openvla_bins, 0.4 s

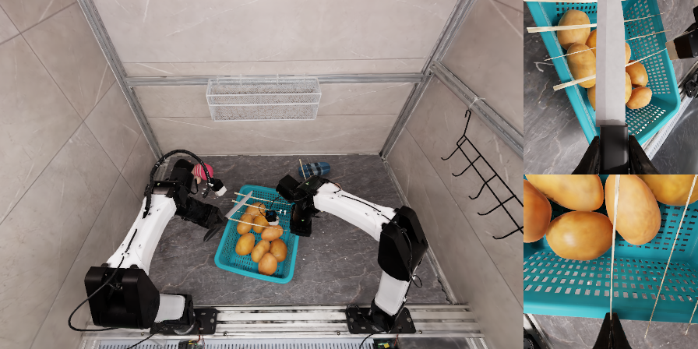R 125 198 826, -3 65 76, 15 -75 65, 1. L -133 152 764, 60 43 67, 71 9 -69, 24. Camera 883, -1 -65 -76

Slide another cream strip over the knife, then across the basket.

127 128 128 128 128 127 51 128 128 128 128 128 128 0
